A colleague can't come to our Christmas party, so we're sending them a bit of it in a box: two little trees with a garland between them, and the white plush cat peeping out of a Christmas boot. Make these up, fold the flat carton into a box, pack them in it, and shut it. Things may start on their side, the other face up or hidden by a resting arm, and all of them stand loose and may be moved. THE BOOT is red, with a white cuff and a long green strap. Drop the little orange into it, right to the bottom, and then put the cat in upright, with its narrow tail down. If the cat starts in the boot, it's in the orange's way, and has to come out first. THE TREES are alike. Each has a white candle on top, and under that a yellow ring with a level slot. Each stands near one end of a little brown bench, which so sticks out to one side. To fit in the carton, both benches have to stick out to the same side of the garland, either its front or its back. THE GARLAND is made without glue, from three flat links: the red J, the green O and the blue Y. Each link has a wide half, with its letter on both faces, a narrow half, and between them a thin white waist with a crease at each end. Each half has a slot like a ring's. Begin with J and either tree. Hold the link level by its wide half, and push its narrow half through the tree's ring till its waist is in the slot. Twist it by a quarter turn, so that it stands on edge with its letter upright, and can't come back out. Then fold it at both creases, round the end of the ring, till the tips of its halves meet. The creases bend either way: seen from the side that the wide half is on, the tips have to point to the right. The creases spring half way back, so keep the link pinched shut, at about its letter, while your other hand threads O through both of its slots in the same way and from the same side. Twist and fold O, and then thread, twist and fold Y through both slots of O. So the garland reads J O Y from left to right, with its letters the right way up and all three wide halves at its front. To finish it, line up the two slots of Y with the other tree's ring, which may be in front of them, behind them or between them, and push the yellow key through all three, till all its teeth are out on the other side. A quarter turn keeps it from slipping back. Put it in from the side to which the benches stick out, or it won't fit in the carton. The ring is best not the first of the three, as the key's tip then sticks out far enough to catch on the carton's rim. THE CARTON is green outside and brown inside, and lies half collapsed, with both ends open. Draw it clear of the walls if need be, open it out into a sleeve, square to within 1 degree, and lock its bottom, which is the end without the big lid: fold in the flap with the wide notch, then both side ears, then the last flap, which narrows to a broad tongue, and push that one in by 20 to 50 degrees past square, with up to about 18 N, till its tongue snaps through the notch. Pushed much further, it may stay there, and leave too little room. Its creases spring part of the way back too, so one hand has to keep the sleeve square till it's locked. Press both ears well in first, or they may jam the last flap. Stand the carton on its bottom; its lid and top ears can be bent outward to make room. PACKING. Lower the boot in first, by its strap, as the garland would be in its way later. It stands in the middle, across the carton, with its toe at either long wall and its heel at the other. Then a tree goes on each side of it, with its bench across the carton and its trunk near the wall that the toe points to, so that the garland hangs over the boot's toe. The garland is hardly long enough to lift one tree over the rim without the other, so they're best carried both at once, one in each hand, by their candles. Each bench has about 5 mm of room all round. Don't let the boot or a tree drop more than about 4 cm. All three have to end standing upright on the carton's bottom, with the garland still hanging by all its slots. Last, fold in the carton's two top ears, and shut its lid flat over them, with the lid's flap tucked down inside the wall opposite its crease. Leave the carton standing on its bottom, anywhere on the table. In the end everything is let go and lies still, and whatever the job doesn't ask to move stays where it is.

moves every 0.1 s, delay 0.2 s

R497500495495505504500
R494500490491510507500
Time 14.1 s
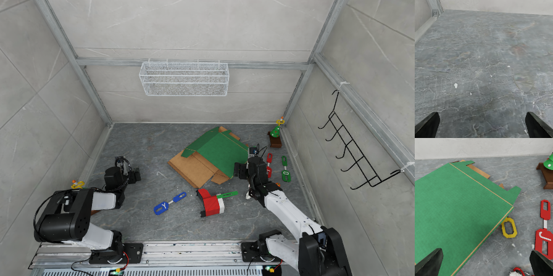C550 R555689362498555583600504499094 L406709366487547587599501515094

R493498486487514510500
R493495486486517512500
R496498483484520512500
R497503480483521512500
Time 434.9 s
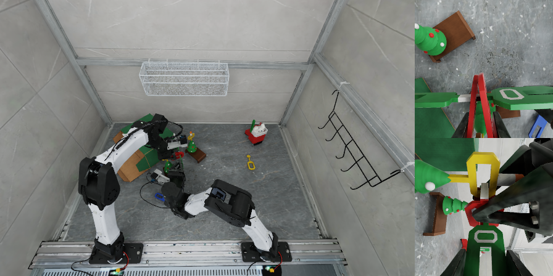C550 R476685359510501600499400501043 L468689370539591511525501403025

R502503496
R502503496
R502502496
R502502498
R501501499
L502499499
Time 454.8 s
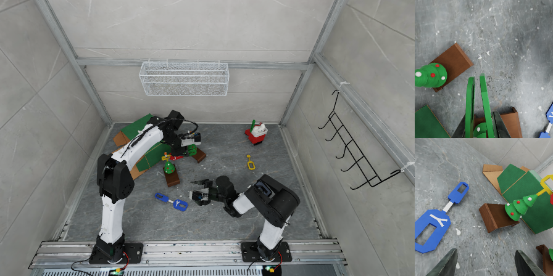C550 R488707334411533530510448585062 L483687373540591508517502402025

R493494488475516507500 L500507500
R493493490477515507505 L500503500
R494492492479515507505
R495490496483514508500
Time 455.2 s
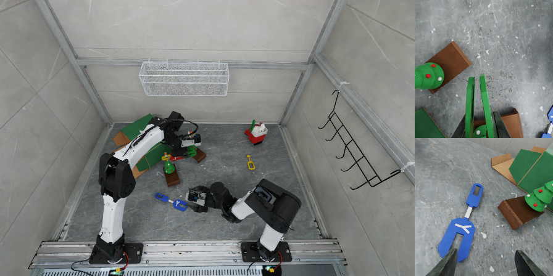C550 R485710326413541528517471594063 L483689373540592506517500401025

R497486501489512507500
R497484503491511508500
R496483503493510507500
R495483501493509508500
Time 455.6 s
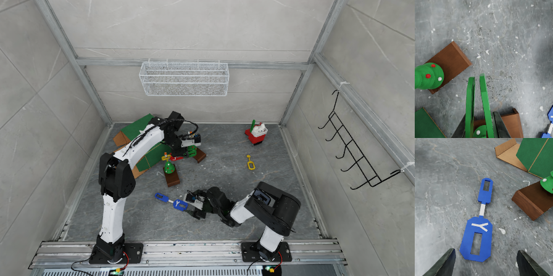C550 R485713322415545527523487596066 L483689373540592506516500401025

R494483501494508508500
R494482502494509508500
R494482502494508507500
R495482503496508507500
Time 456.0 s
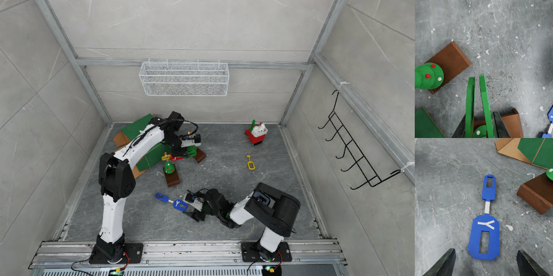C550 R484714320415547525526495596066 L483690373540592506516500401025

R495480507499507507500
R495478508501506507500
R495478509502506507500
R495477509503506507500
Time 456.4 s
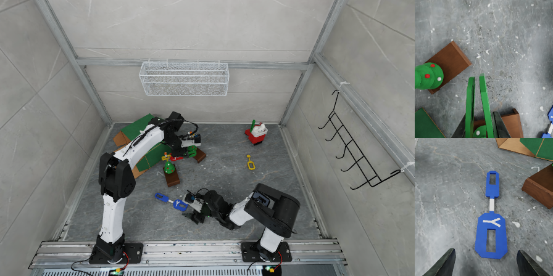C550 R484715318416549524528500596066 L483690373540592506516500401025

R495477509503506508500
R495476509503505508500
R495476509503505508500
R495476510503505508500
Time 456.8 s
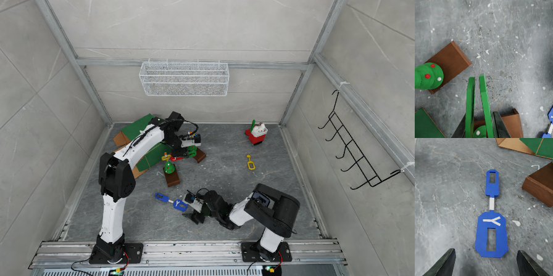C550 R484716318416549524528501596066 L483690373540592506516500401025

R495476510503505508500
R495476510503506508500
R495476510503506508500
R495476510504506508500
R495476510504505508500
R495476510504505508500
R495476510504505508500
R495476510504505508500
R495476510504505508500
R495476510504505508500
R495476510504505508500
R495476510504505508500
R495478509504505507500
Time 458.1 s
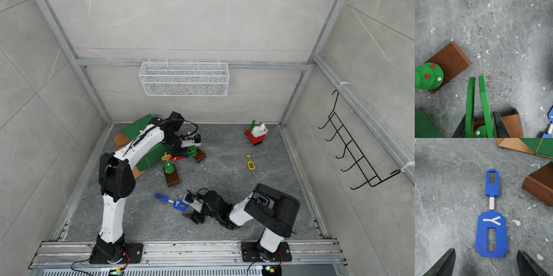C550 R484715318416549525529501596066 L483690373540592506516500401025

R496483507503504506500
R497490504501502503500
R498495502
R498496501
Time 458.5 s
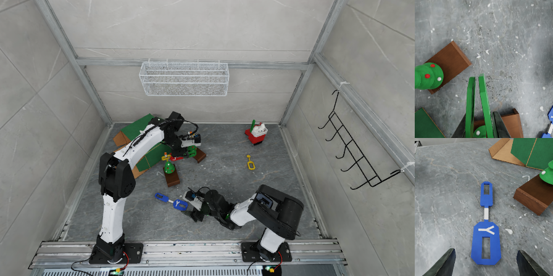C550 R483711320415544529532500595066 L483690373540592506516500401025

R498496501
R498497501
R492505503
R488511505
R485515506
R485513506
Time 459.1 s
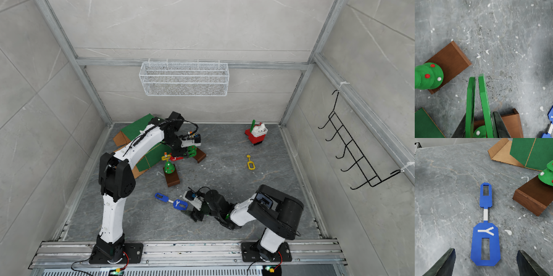C550 R482712320415544529532500595066 L483690373540592506516500401025

R485506506502501504500
R486503506503501504500
R488502506502501504500
R490501506502501504500
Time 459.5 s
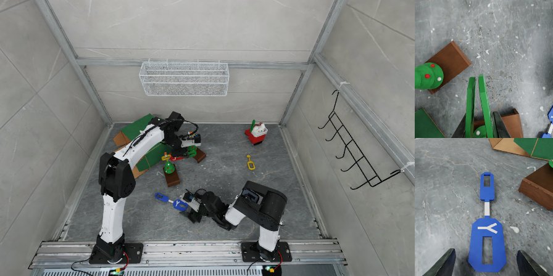C550 R480719321416546529532501595066 L483690373540592506516500401025

R491502505502500503500
R493504504
R493505503
R494505503
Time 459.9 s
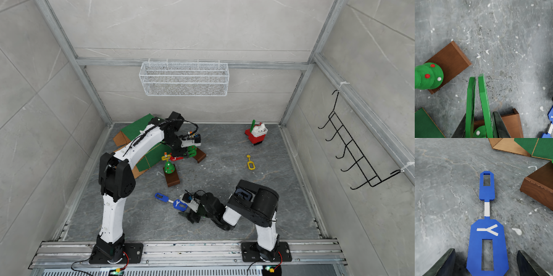C550 R479720321415543529533500595066 L483690373540592506516500401025

R496505502
R497505501
R497505501
R497505501
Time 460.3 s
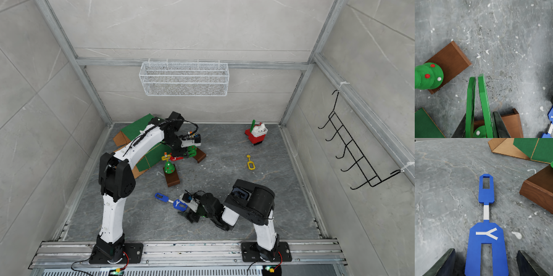C550 R478720322414542530533500594066 L483690373540592506516500401025

R497505501
R497505501
R497505501
R498505501
R500505500
R501505499
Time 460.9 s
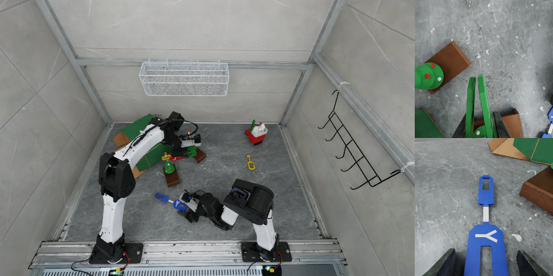C550 R477720322414541530533500594066 L483690373540592506516500401025

R501505498
R501505499
R501505499
R502505498
R502505498
R502505499
R502505498
R501505498
R502505499
R502505499
R502505499
R502505498
R502505498
R502505499
R503507498
R503509498
R504509498
R504509498
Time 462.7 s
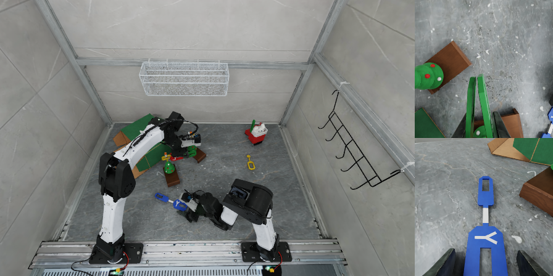C550 R477720323414541530533500594066 L483690373540592506516500401025

R504509497498500497500
R505509497498500497500
R505509497498500497500
R505509497498500497500
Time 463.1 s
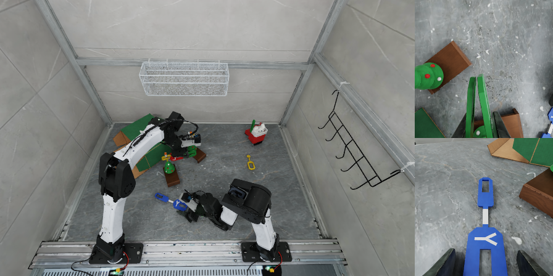C550 R477720323413540530533500594066 L483690373540592506516500401025

R505509497498500497500
R505509497498500497500
R505509497498500497500
R505509497498500497500
R505509497498500497500
R505509497498500497500
R505509497498500496500
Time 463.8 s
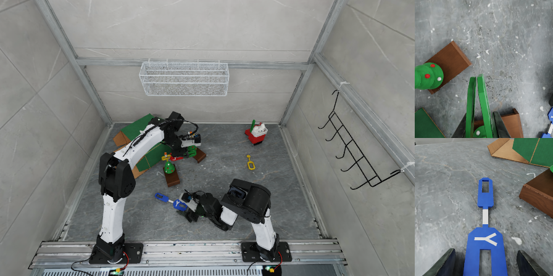C550 R477720323413539530533500594066 L483690373540592506516500401025

R505509497498500496500
R505509497498500496500
R505509497498500496500
R505509497498500496500
R505509497498500496500
R505509497498500496500
R505508497498500496500
R504508497498500497500
R504508497498500497500
R504508497498500497500
R504508497498500497500
R504508498498500496500
R504508497498500496460
R504508498498500497460
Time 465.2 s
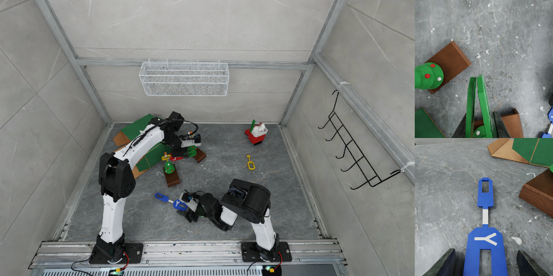C550 R477720323413539530533500594066 L483690373540592506516500401025

R505507499499501497460
R505508499499501497460
R505508499499501496460
R505508499499501496460
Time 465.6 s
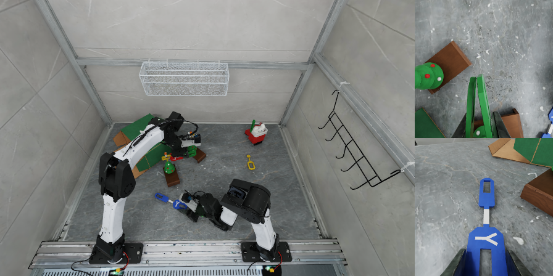C550 R477720322413539530532500595043 L483690373540592506516500401025

R505508499499501496490
R505508499499501496490
R505508499499501496490
R505508499499501496490
R504507500499500497490
R504507500499500497490
R504507500499500497490
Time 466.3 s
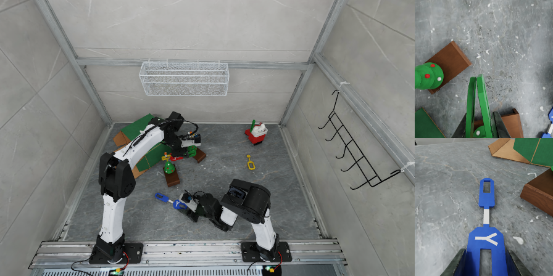C550 R477720322413539530533500595043 L483690373540592506516500401025

R504507499499500497490
R504507499499500497490
R504507500499500497490
R504507500499500497490
R504507500499500497490
R504507499499500497490
R504507499499500497490
R504506499499500497490
R504507500499500497490
R504507499499500497490
R504507499499500497490
R504507499499500497490
R504507499499500497490
R504507499499500497490
R504490499499501497490
R505474499499502497490
R509465500498507498490
R508459503500512501490
R503457506502516505490
R502459508502518507490
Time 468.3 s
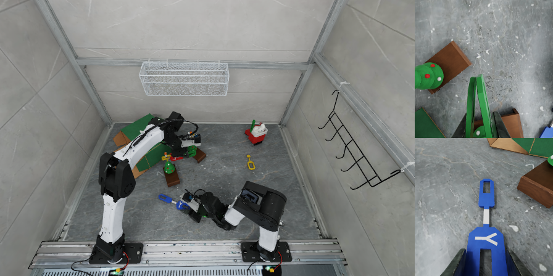C550 R482716320420550533538500592043 L483690373540592506516500401025

R502460511503520508490
R503458513503521509490
R505453514504525511490
R507449515504528512490
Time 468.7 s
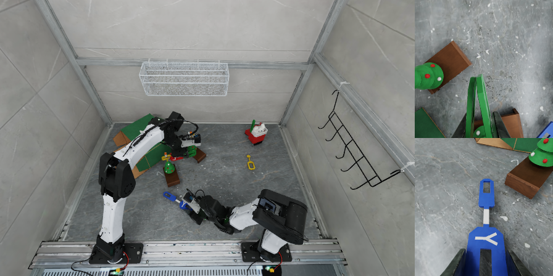C550 R486713319428554543550497587043 L483690373540592506516500401025

R507447515504531513490
R507445517504532513490
R506442518505533514490
R508442517505534514490
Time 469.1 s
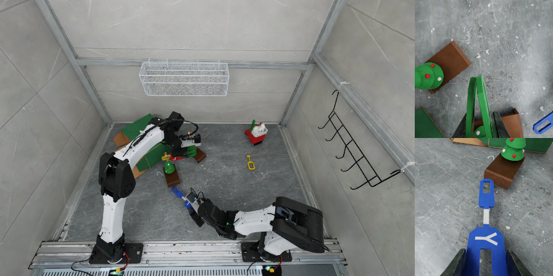C550 R492707320444555562571493570043 L483690373540592506516500401025

R511443515505534514490
R512445514504534514490
R512448516504532514490
R510451517505530514490
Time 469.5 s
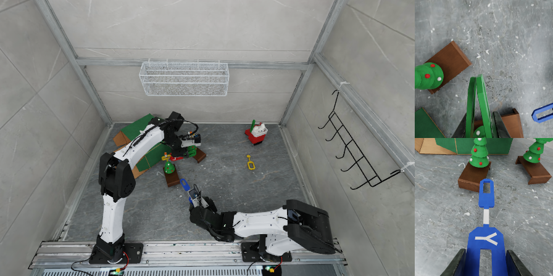C550 R496700321462554575585490551043 L483690373540592506516500401025

R505459521505524514490
R499467522505518513490
R494472519504512513490
R489472519505508514490
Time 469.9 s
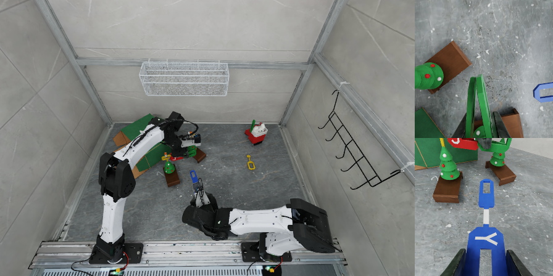C550 R500693325479553582594489531043 L483690373540592506516500401025

R485471518505506516490
R482470519506504516490
R479470519506503517490
R476468518506502517490
